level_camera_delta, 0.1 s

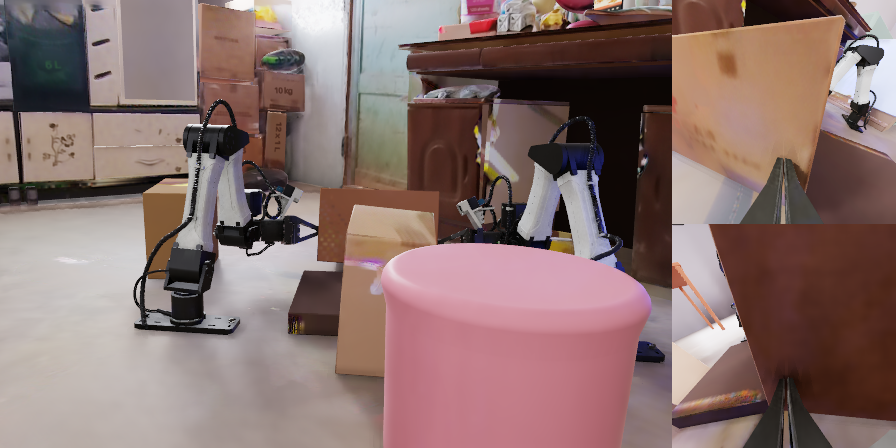R 266 319 1351, -100 3 4, 5 34 94, 4. L -38 305 1400, 99 2 17, 17 -28 -95, 2. Camera 439, 0 20 98, 100 -2 0

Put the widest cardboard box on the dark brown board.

R487474489507498502499 L508485473503506499503
